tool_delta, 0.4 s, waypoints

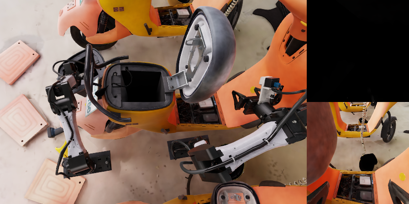R 408 584 205, -13 55 83, 99 3 14, 92. L -409 1125 452, -1 93 38, 57 31 -76, 26. Camera 1321, 8 96 26, 100 -8 0

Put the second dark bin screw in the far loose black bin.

R500500500 L522459427502502498501
